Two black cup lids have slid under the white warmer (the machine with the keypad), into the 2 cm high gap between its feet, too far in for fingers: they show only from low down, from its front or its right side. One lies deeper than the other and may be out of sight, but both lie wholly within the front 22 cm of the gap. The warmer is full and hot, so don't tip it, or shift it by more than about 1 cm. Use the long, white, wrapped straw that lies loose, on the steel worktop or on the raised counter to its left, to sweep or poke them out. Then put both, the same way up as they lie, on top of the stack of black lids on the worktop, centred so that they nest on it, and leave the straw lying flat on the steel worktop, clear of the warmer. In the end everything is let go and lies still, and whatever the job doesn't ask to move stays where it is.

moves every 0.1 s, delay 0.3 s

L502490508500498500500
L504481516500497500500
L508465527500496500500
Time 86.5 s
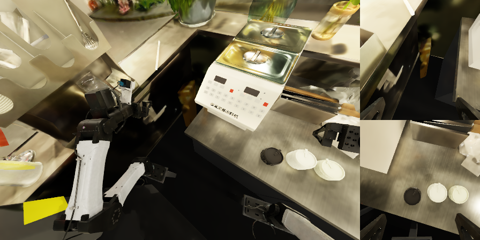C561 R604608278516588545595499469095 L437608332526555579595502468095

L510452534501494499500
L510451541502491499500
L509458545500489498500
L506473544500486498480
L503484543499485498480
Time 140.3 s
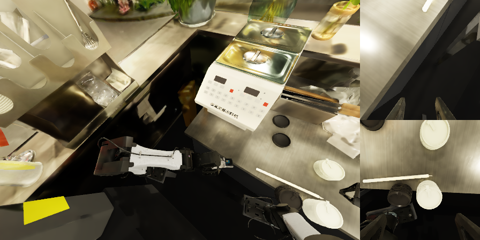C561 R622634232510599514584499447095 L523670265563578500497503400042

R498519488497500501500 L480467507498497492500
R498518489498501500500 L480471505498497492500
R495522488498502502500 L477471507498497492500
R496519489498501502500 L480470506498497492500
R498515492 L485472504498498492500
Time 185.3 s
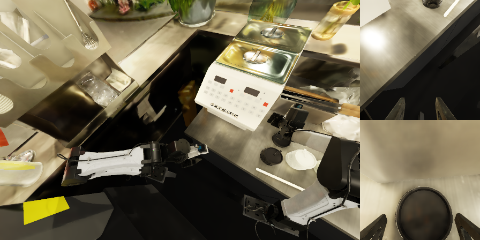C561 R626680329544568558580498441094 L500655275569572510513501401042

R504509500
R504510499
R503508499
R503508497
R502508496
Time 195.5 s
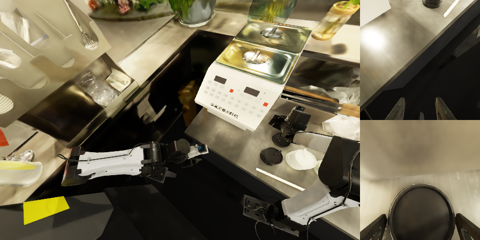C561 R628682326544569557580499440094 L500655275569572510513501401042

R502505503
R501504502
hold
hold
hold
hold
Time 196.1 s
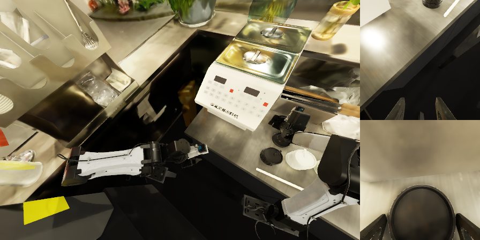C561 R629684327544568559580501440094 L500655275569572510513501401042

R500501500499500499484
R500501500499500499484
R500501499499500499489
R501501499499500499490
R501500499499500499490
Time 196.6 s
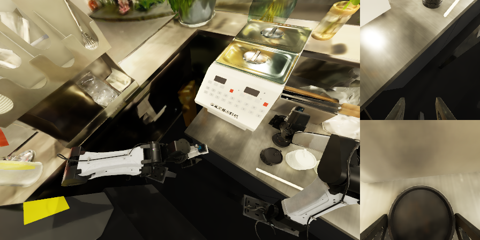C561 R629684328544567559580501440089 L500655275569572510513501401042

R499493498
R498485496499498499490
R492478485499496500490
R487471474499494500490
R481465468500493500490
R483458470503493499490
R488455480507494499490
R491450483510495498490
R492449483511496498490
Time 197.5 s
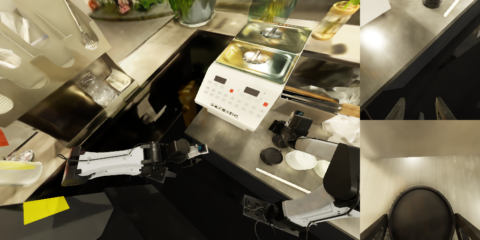C561 R624682317540573555583497444089 L500655275569572510513501401042

R492452483510497498490
R489454482510500497490
R486457480510503497490
R485461478510505498490
R479465481510508498490
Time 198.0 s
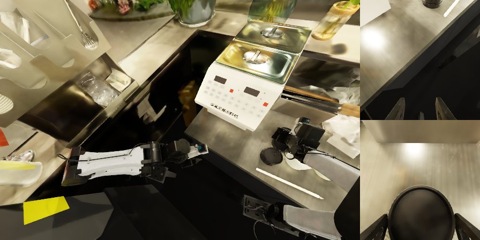C561 R619674304538573557585497448089 L500655275569572510513501401042

R472469486511510498490
R471475489511511498490
R471477489511512498490
R472476489512513498490
R473476491513513499490
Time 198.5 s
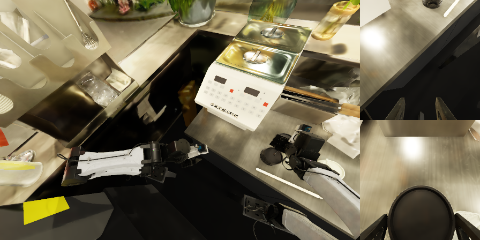C561 R609668293541572556583496445089 L500655275569572510513501401042

R472476491514513500490
R471478491515513501490
R470479490515512502490
R470481491513510502490
R473483493511508502490
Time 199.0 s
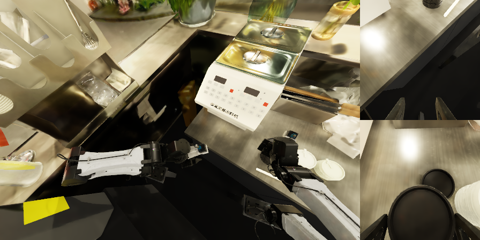C561 R594666287545570555580495440089 L500655275569572510513501401042

R476484495509506502490
R480482498509506503490
R484481502510505503490
R485479506510504503490
R487480508510503503490
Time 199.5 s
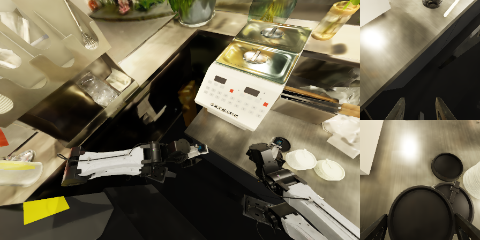C561 R580667281547569555580494440089 L500655275569572510513501401042

R488480509510503503490
R489480509510503503490
R489480509510502504490
R488480510510502504490
R488480510509502504490
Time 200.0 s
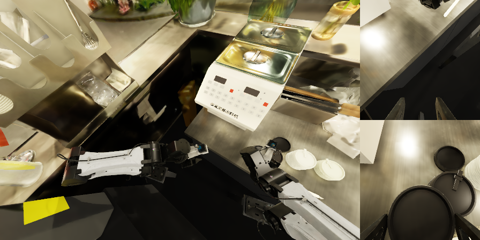C561 R576668278547570554580492441089 L500655275569572510513501401042

R490480511510502504490
R493480512510503504490
R495480512511503504490
R495480512511503504490
R495479513511502504490
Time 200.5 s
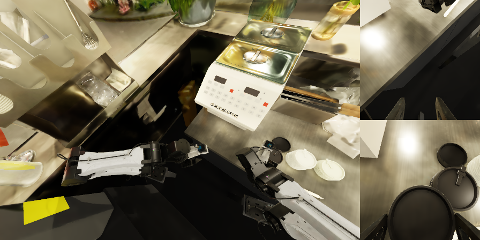C561 R573668277546571553581490442089 L500655275569572510513501401042

R495479513511502504490
R495481512510502504490
R496486509508502503490
R498493505505501502490
R499498502
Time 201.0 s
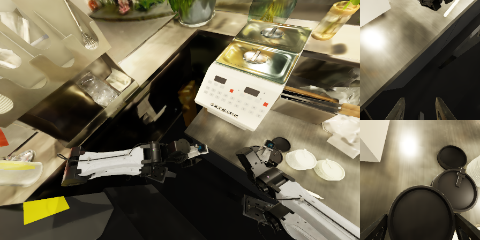C561 R572666278546569555580493441089 L500655275569572510513501401042

hold
hold
hold
R500502499
R501502499
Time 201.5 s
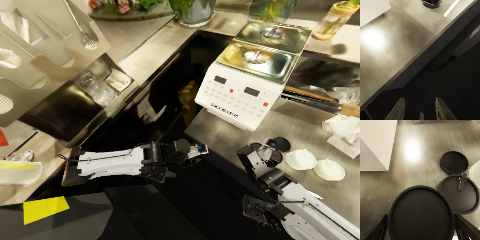C561 R571663280545567559580499439089 L500655275569572510513501401042

R501502498
R501502498
R501502498
R501502498
R509505496497497499490
R517507494495494498490
R525508493495493499490
R525508495495491500490
R524507498496491501490
R522506500497490501490
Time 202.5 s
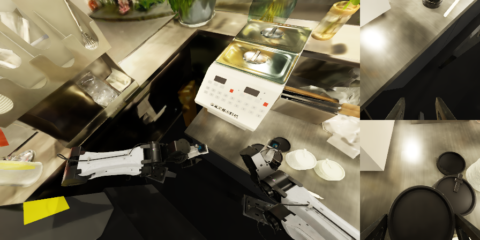C561 R575664279546567558580498440089 L500655275569572510513501401042

R511504503498491501490
R508503504500492501490
R507502504501494502490
R511502502502496502490
R508501503502497502490
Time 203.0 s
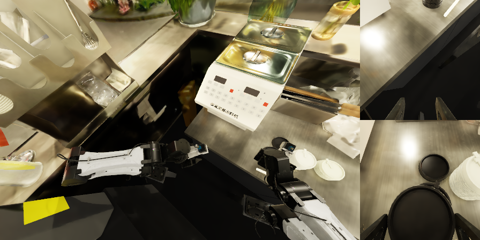C561 R588666276545569557581495441089 L500655275569572510513501401042

R504503505503497502490
R502504505503499502490
R502505504503500502490
R501503505503500502490
R500504506503500502490
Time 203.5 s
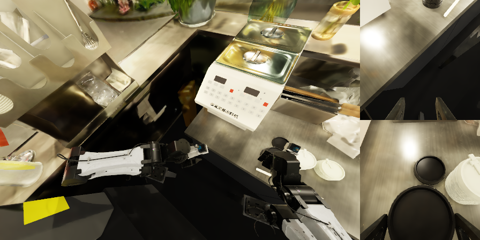C561 R593667275545568557581496441089 L500655275569572510513501401042

R499506506
R499507505
R499506504
R498502505
R498499506502499502490
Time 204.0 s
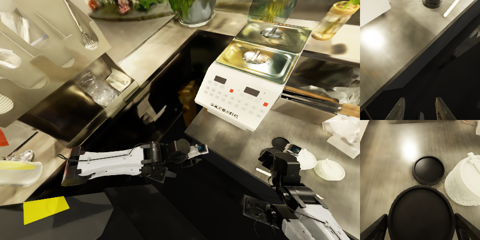C561 R594668275546567558580498440089 L500655275569572510513501401042

R498499506
R498499505
R498499505
R498498505
R498499504
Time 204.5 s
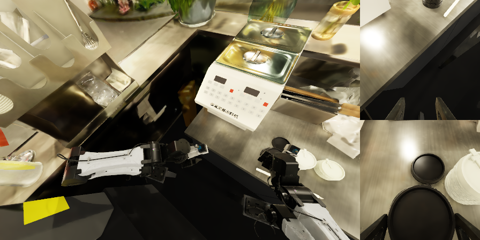C561 R594670275546567558579497439089 L500655275569572510513501401042

R499499503
R499498502
R500498501
hold
hold
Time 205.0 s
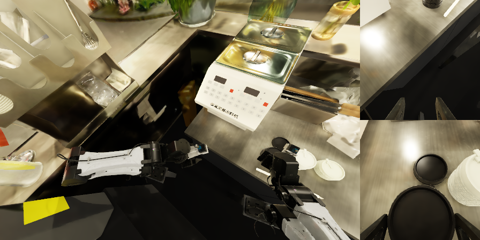C561 R593670276545568559580499440089 L500655275569572510513501401042

hold
hold
hold
hold
hold
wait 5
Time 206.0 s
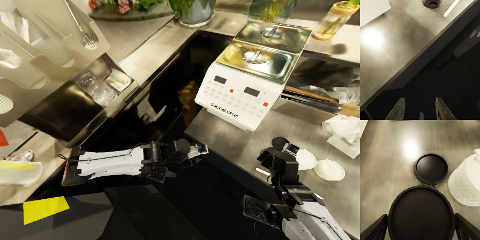C561 R593670276544568559580499440089 L500655275569572510513501401042

R500502500
R499503501
R499505501
R498505501
R499507501
R499509501
R500508500
R500508498
R499508496
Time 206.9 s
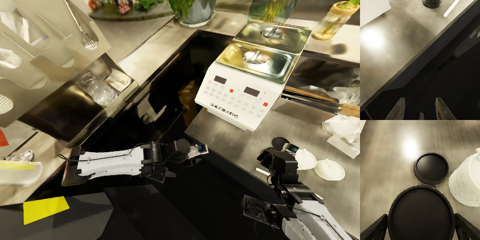C561 R593671276544568558580499440089 L500655275569572510513501401042

R499508495
R499509495
R499509495
R500507496
R500504498
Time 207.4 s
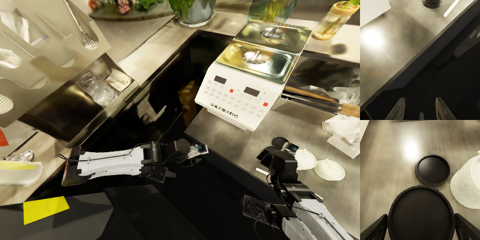C561 R593671277544567559580500440089 L500655275569572510513501401042

R500502498
R500502498
R500502498
R500503498
R500502498
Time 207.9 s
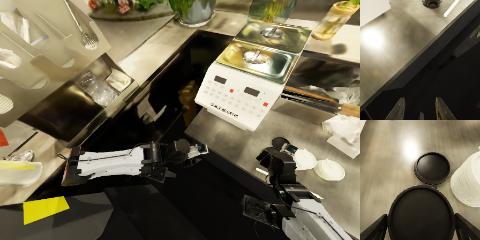C561 R593672277545567559580500440089 L500655275569572510513501401042

R500502498
R500502498
R500502498
R500502498
R500502498
R500502498499500500514
R500502498499500500506
R500502498499500500505
hold
R500496504
R500495504
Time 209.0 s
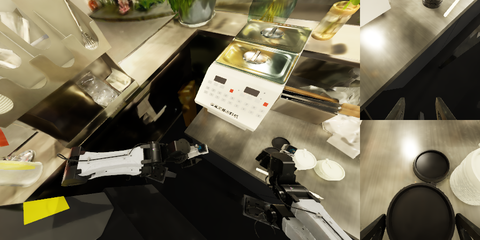C561 R593674275545568558580499440093 L500655275569572510513501401042

R500485504
R500475504
R498466506502499500500
R497462506502498501500
R500472507497498504491
R503483508494499507491
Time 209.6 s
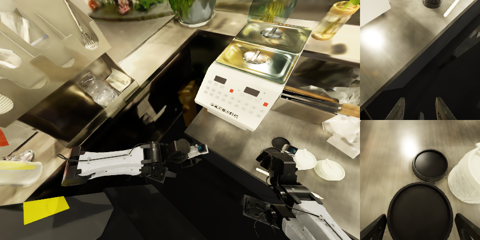C561 R593671275545568558580499440094 L500655275569572510513501401042

R510493514491501510478
R515500518489502512483
R517501521489503513474
R518499524490504514482
R518496525492504513474
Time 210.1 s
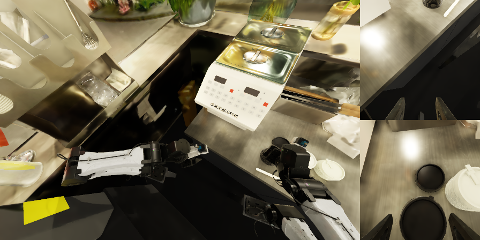C561 R596661280543572554578501437073 L500655275569572510513501401042

R519497525491505513483
R518500522490505514475
R518501520490506514483
R518506518489506515478
R517511515488507515487
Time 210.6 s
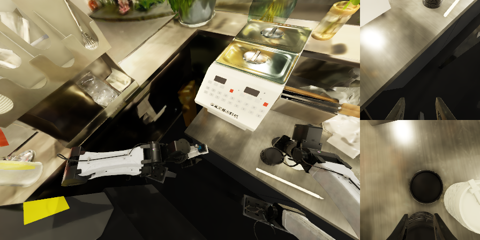C561 R606663289536585537571501429032 L500655275569572510513501401042

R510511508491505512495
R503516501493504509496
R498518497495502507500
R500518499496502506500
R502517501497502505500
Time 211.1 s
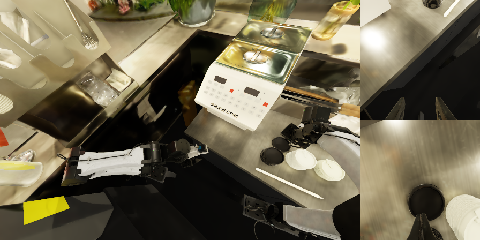C561 R614666297527593523565499424002 L500655275569572510513501401042

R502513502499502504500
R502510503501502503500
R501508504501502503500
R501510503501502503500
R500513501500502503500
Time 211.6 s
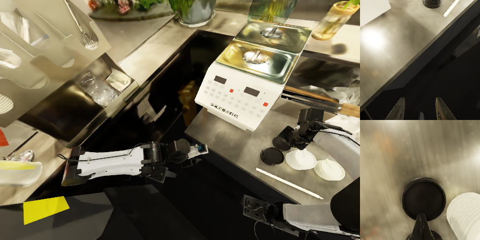C561 R614672295524596516564497423000 L500655275569572510513501401042

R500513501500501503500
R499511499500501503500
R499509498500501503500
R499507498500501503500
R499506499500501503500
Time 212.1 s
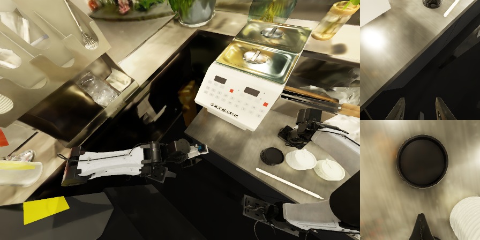C561 R615674296524596516563497422000 L500655275569572510513501401042

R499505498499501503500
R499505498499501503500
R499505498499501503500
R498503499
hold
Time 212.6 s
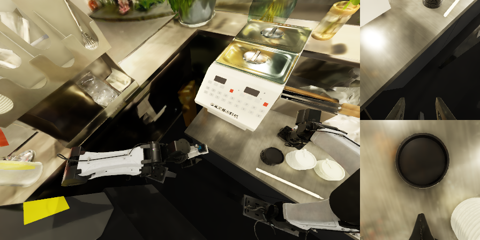C561 R615675296524596516563498422000 L500655275569572510513501401042

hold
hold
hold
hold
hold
